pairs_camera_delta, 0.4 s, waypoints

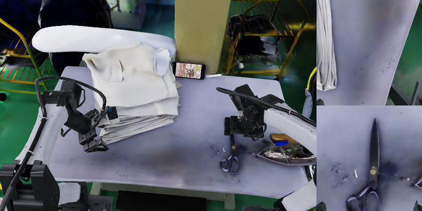R 299 101 983, 4 37 93, 100 4 -6, 87. L -187 107 905, 50 47 73, 25 73 -64, 91. Camera 948, -1 -65 -76

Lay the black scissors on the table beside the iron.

R: position x=-6 y=-39 z=-36 rotation rx=+2.5 ry=+1.7 rz=+1.3 grip=+5 | L: position x=+0 y=+0 z=+0 rotation rx=-0.2 ry=+0.2 rz=+0.3 grip=+1
